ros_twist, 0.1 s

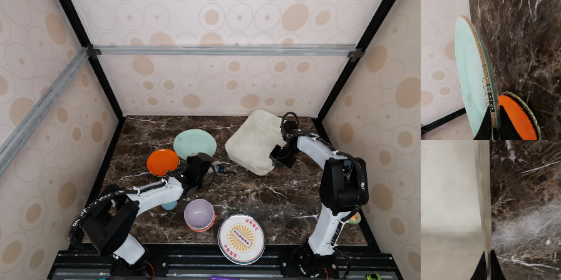R 392 -242 67, 14 17 -98, -58 -78 -22, 5. L 370 113 131, 85 3 -53, -53 1 -85, 9. Camera -125 52 874, 63 0 -77, 1 -100 0

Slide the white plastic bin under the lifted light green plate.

right_twist: {linear: {x: -0.016, y: 0.015, z: 0.002}, angular: {x: -0.02, y: 0.00, z: 0.72}}
right_gripper: {position: 0.000}
left_twist: {linear: {x: 0.000, y: 0.000, z: 0.000}, angular: {x: 0.00, y: 0.00, z: 0.00}}
left_gripper: {position: 0.000}
